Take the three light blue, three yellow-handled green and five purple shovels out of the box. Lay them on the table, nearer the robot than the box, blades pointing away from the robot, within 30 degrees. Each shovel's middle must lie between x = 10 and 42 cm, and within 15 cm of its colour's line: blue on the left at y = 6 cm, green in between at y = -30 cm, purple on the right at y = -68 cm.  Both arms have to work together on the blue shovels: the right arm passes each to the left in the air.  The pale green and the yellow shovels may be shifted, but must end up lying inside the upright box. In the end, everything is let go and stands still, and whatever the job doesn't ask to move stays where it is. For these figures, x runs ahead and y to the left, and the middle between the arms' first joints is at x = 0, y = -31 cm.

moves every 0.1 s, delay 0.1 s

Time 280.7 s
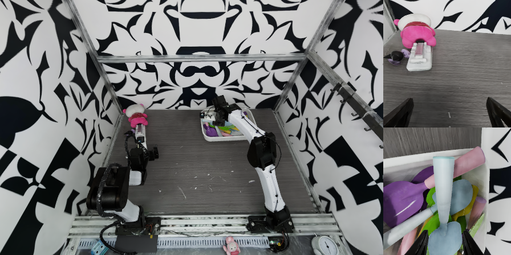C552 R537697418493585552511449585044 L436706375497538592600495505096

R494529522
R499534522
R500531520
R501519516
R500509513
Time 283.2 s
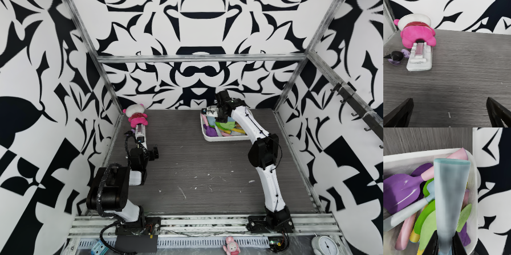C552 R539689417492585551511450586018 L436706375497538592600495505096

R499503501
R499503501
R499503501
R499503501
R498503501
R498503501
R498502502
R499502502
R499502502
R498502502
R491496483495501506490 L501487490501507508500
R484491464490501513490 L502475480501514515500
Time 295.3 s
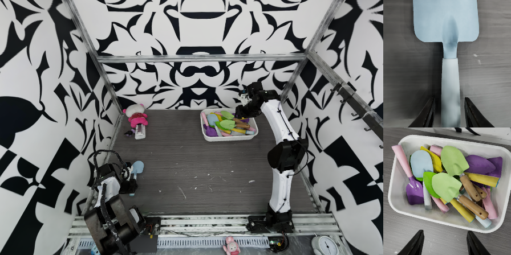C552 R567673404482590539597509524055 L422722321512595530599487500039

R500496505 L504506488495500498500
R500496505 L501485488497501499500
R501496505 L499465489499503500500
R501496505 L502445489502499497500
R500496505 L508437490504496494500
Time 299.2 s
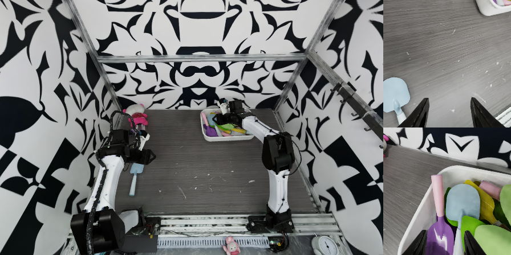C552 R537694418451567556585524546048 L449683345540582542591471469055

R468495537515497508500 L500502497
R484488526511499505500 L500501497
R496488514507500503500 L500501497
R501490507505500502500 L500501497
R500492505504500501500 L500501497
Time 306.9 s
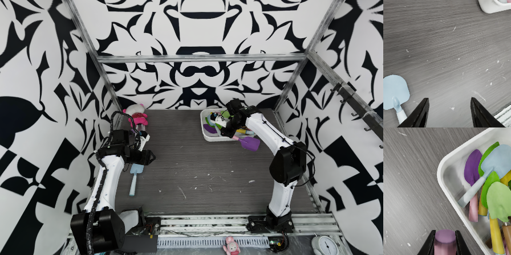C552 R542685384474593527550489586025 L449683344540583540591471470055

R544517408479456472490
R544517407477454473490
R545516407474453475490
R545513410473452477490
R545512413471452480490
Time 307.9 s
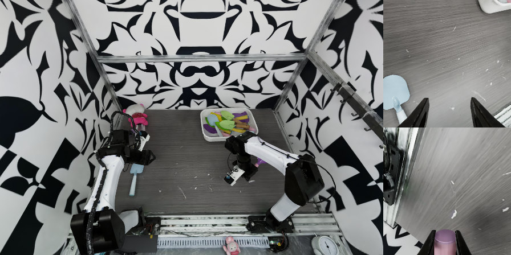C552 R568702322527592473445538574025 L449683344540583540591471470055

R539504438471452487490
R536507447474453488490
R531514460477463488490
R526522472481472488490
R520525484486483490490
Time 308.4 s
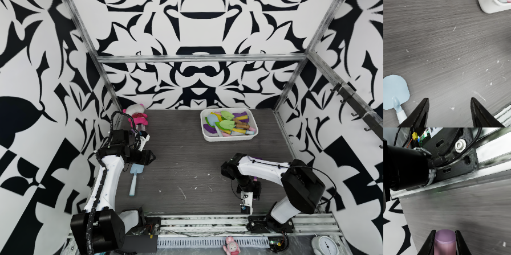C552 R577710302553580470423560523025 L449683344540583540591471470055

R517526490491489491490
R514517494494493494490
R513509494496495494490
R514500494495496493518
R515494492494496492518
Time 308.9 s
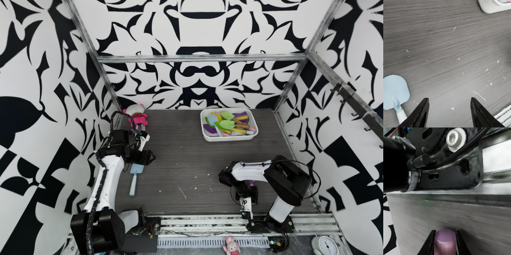C552 R577721301556578472422561513026 L449683344540583540591471470055

R517491490494497491516
R513495492495497494500
R512495491494498494500
R512495491494498494500
R503479495496499496500
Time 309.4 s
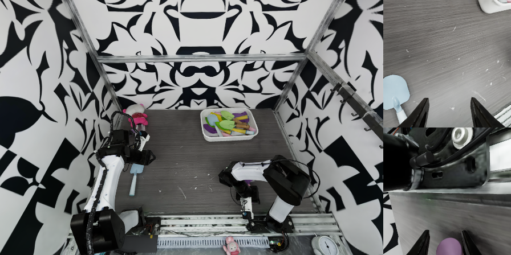C552 R578721301558576472423563512041 L449683344540583540591471470055

R493463499498501498500
R489444498502510500500
R495430491504518500500
R509432488505530497500
R517440491505538495500
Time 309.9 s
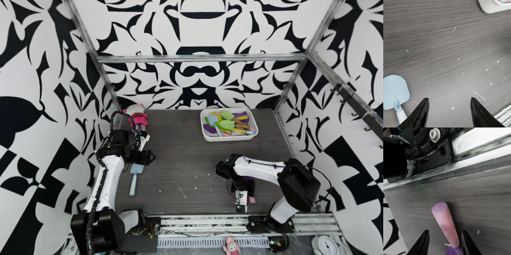C552 R569709308546586479418550527042 L449683344540583540591471470055

R520456503504545493500
R517467511503547492500
R512476521505547494500
R507482528506546496500
R504483534508546498500
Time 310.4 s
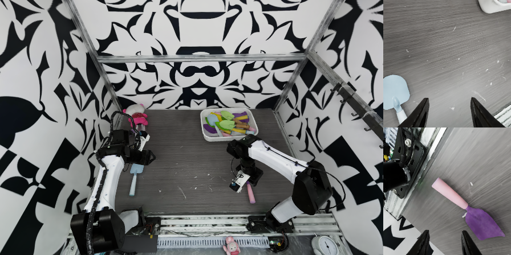C552 R570696320528593474446537576042 L449683344540583540591471470055

R502483538510546500500
R501482542511547501505
R500482544511547502505
R499483548511547504505
R498483550512547505500
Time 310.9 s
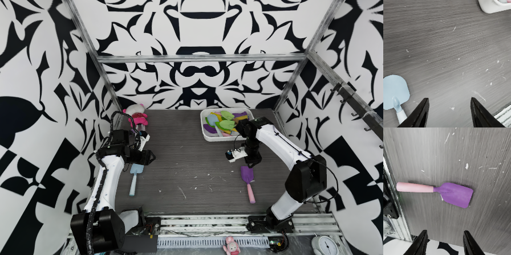C552 R570690340512598484492517598046 L449683344540583540591471470055

R497483553512547508500
R497483555512547510500
R496483559512547512500
R496484561512547514500
R495484564512547517505
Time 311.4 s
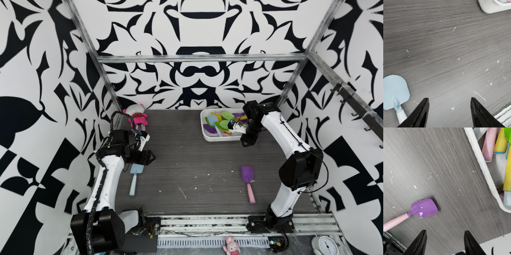C552 R569681369496600509552495585048 L449683344540583540591471470055

R494483567512546519500
R495483567511544522500
R494484567511542523500
R495487558509537522500
R496489551508532521500
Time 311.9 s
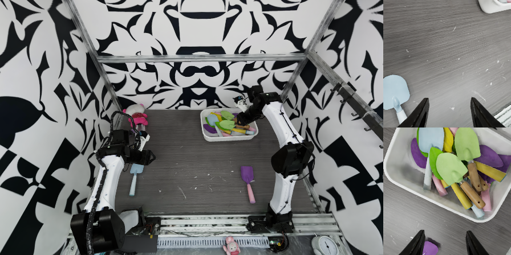C552 R568674394486594532587497549053 L449683344540583540591471470055

R497496528503521513500
R500502510499512506500
R500504500497506502500
R501505498497503501500
R501505498497502500500
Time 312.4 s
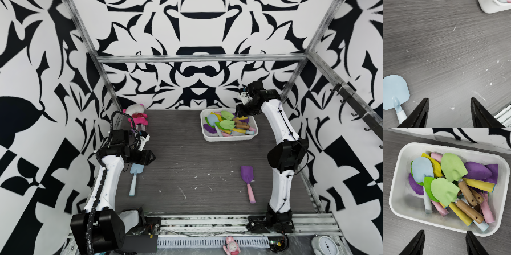C552 R567671406482588543596508525053 L449683344540583540591471470055

R501506498497502500500
R501505498
R501506498
R501506498
R501506497
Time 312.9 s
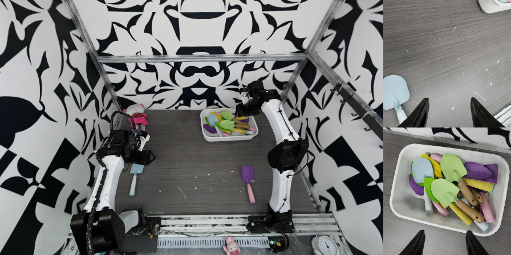C552 R567671406482588543597508524053 L449683344540583540591471470055

R501506498
R501506498
R501506498
R501506498
R501506498
R505509496497494491500
R509512495497487482500
R513514493496478473500
R515516492495471467500
R517517490493465463492
R519518489491462461492
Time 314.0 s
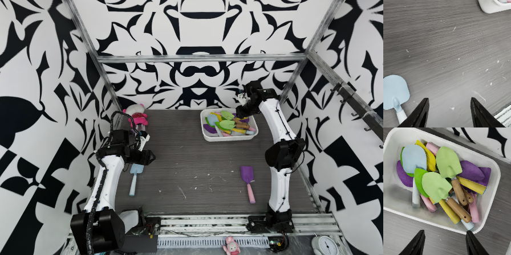C552 R569673406493591540590488542051 L449683344540583540591471470055

R522518489489461460492
R522518490488460460500
R523527494486460461494
R523536499484461462500
R525545505486472472500
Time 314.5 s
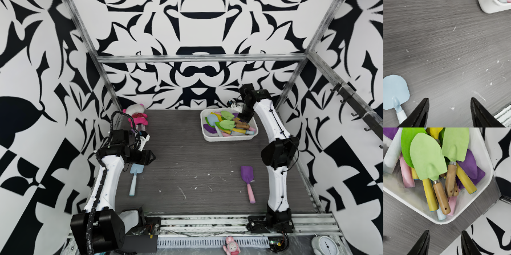C552 R575679405516592534550462578040 L449683344540583540591471470055

R526548512490483481500
R515530509495491491500
R506511506498495497500
R502500501500497498500
R501499498
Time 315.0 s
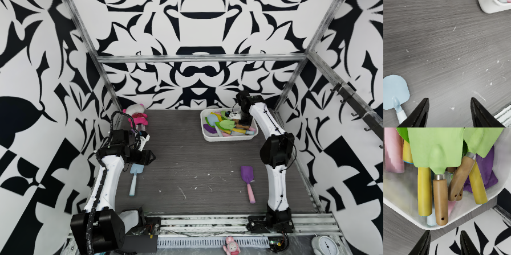C552 R580690407525592531528463588039 L449683344540583540591471470055

R502501497
R503501496497499499500
R503501495497499499500
R502501494497499499500
R502503494497499498500
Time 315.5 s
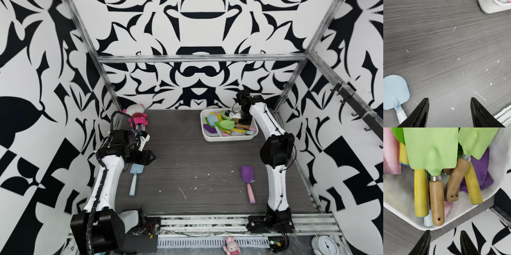C552 R579689409525591533527461588039 L449683344540583540591471470055

R502503494497499498500
R502503493496499498500
R503503494496499498500
R503503494496499498500
R502503494497499498500
R502504494497499498500
R502505493496499498500
R503505493496499498500
R505511495497499498500
R507517497498499499500
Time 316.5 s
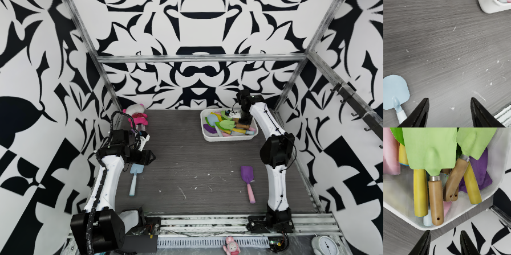C552 R579689409525591533527461588039 L449683344540583540591471470055

R509531499497499499500
R511536504497499499500
R510529507
R508526507499499501500
R506528504497498501500
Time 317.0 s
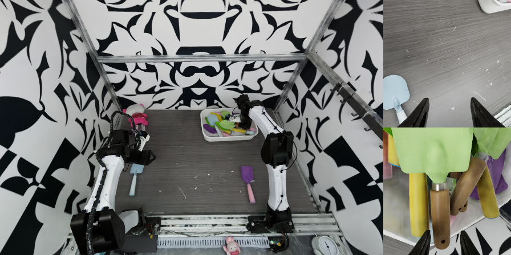C552 R582699410526592531527462589039 L449683344540583540591471470055

R505529502496498501500
R505523500496498500500
R504517498496499500500
R501505495498499500500
R499496493500499500500
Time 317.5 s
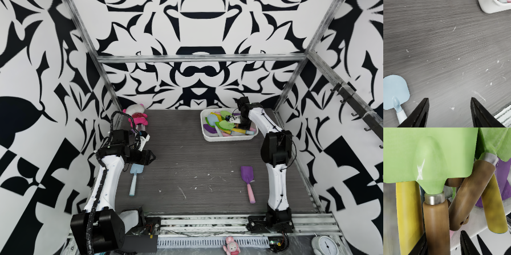C552 R583704412524592532526462589039 L449683344540583540591471470055

R498495493500499500489
R497491492501499500489
R499488492501499500467
R500488493501500500472
R500487496501500500478
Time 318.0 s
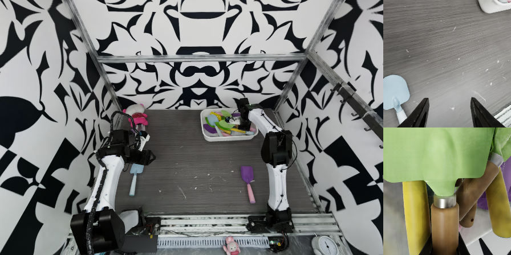C552 R583706411524592531526463589023 L449683344540583540591471470055

R500486496502500500479
R500486496502500500479
R497477484500501500490
R494467473499501499490
R494444472500501499490
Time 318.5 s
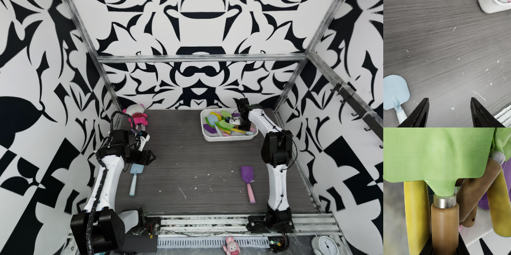C552 R582706410524592531526463589023 L449683344540583540591471470055

R495424478503501500490
R499432485501501499490
R503449487498501498490
R507475484495501497490
R509497484492501496490
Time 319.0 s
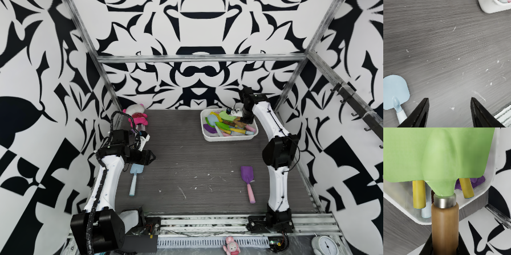C552 R580684408523590536526458587023 L449683344540583540591471470055

R508512485491501496490
R506510490493501497490
R505506493496501497490
R504505494496501497490
R504504495497501498490
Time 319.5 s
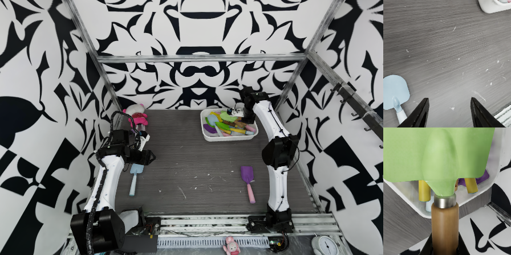C552 R581682405524591533526462589023 L449683344540583540591471470055

R504504495497500498490
R504503495497501498490
R503503495497500498490
R503503495497500498490
R503503496498500498490
R503503496498500498490
R503503496498500498490
R503503496498500498490
R503503496498500498490
R503502496
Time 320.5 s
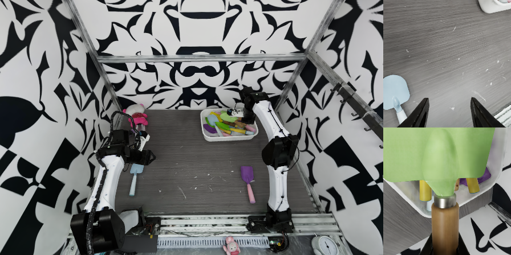C552 R581683405525592532526462589022 L449683344540583540591471470055

R502501497
R501499498
R501498499
R501498499
R501497499
R500498499
R501497499
R501497499
R501497499
R500498499
R514498493498505502490
R527499487496510505490
R546501486495517507490
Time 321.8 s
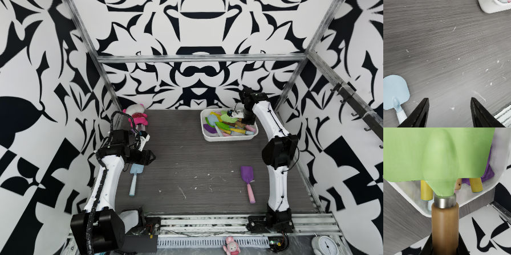C552 R583684404526592530527464589022 L449683344540583540591471470055

R558502487496522508490
R565503485496526509490
R567504484496528510490
R565513484496529511490
R564525483494530512490
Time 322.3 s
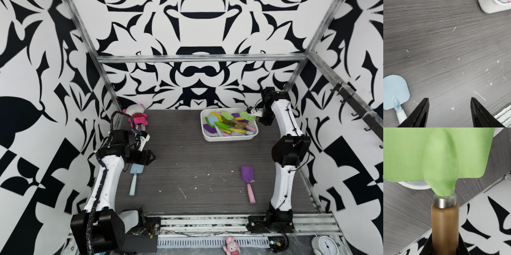C552 R607684401527594520552468579022 L449683344540583540591471470055

R557545483493528513490
R550558487494527513490
R538562490496523512490
R530562494498520511490
R517554499500514509490
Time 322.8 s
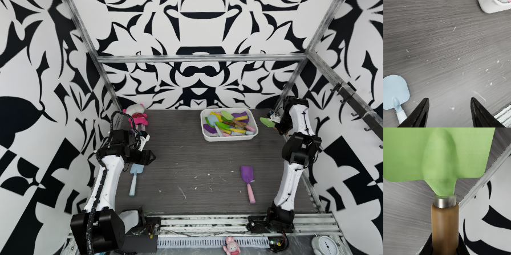C552 R635702393521598501582482554022 L449683344540583540591471470055

R508547503502510507490
R501538505503506505490
R498534506504503503490
R497527506503502503490
R497520506503502503490
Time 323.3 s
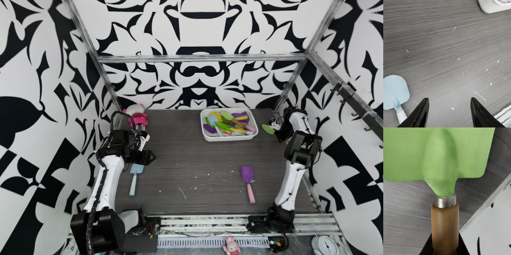C552 R639719392516599498588486546022 L449683344540583540591471470055

R498507507503501501490
R497503504501499500490
R496502500
R497502499
R497502498
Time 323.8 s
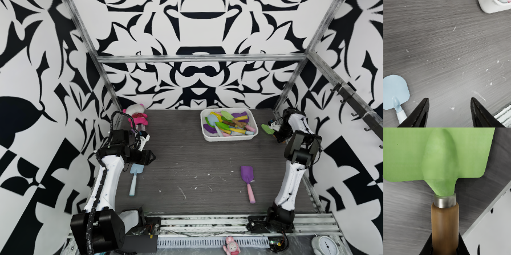C552 R640720394517598501588484545022 L449683344540583540591471470055

R497502498
R497502498
R497503498
R497502498
R497502498
R497502498
R497502498
R497502498
R497502498
R497502498
R497502498498500501518
R498502498498500501518
R498502498499500501516
R498502499
R498502499
R498502499
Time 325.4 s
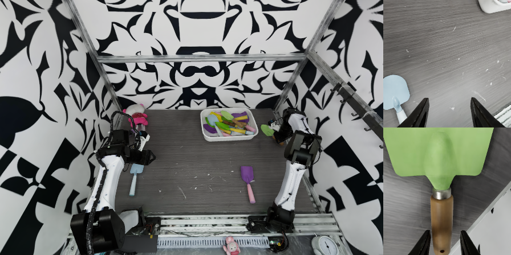C552 R640720394517598501588484546039 L449683344540583540591471470055

R494484500
R491465501501500500500
R489449500501498500500
R488443498500497501500
R469440494501492502500
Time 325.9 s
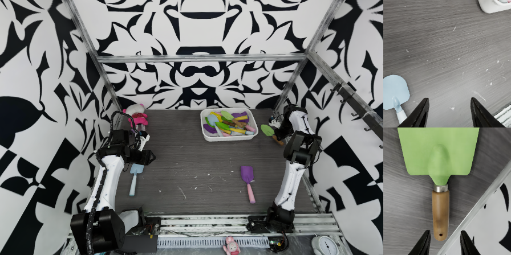C552 R639712395518598503587483546039 L449683344540583540591471470055

R450442491501487503500
R429458494502481503500
R418465504506477503500
R416473508507476502500
R420476512508477502500
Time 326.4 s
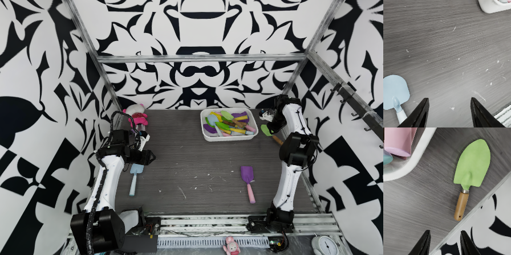C552 R617696396516598509576482562039 L449683344540583540591471470055

R423473514510477502500
R424468515511478502500
R424478510507478502505
R424488506502478502505
R431498512503480502500
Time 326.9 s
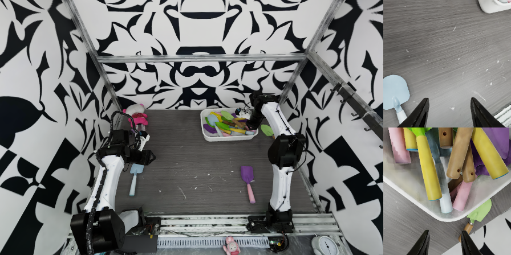C552 R585690401510597521553477581042 L449683344540583540591471470055

R439512519503483502500
R467534518499490501500
R489546517497496501500
R504529513498500500500
R509510508501502499500
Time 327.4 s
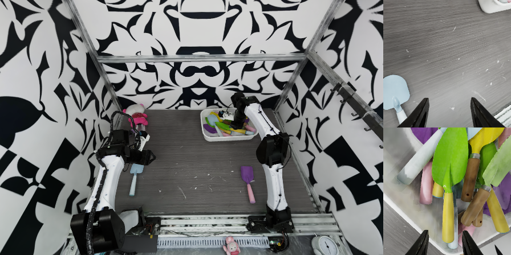C552 R566696405506597524538476589043 L449683344540583540591471470055

R506499506
R503495505
R503495503
R503495502
R503496502
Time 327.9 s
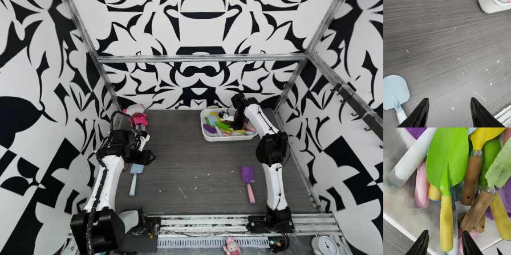C552 R567699406506597523539476589043 L449683344540583540591471470055

R503496502
R503496502
R503496502
R503496502
R503496502
R503496502
R503496502
R503496501
R502496501
R501496501
R501496500
R504500502502499502500
R507504503504497504500
R507521505502497503500
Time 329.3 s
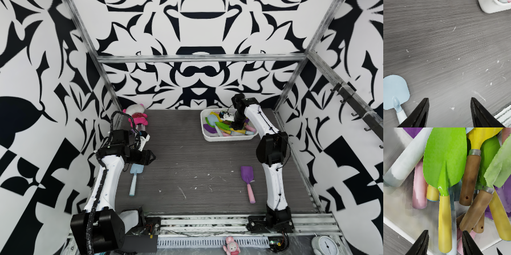C552 R568700407506597524539476589043 L449683344540583540591471470055

R504531509501498503500
R498529514502498503500
R494531513501498503500
R495528507499498502500
R496523502498498502500
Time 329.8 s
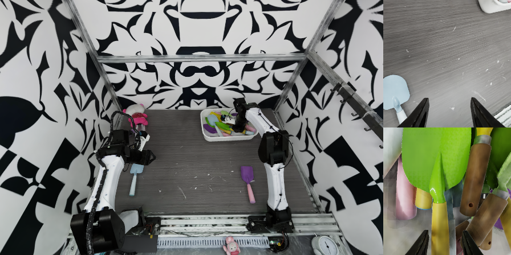C552 R571709409506597525538475589043 L449683344540583540591471470055

R497515500498499502460
R497510500498499502460
R497510499498499502478
R497509499498499502479
R497509499498499502479
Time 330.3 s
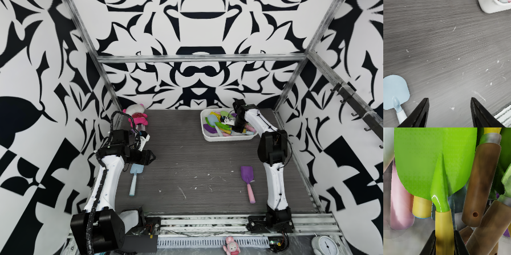C552 R571712410505597525538475589022 L449683344540583540591471470055

R497509499498499502479
R490490497500499502490
R482471494502500502490
R481458491503500502490
R482445490504500502490
R488434486505501502490
R495426482505501502490
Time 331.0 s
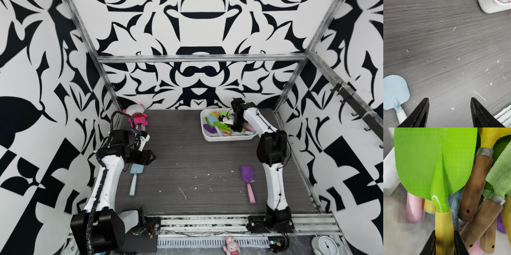C552 R567706408505597524537476590022 L449683344540583540591471470055

R500428479504502501490
R501436478503501501490
R503466484500501499490
R504493489496501498490
R503501494497501498490
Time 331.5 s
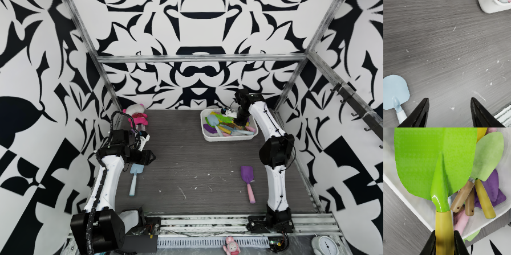C552 R568688403504596527538474589022 L449683344540583540591471470055

R501500497
hold
hold
R495497487502501499490
R491493474504502499490
R488492458505503499490
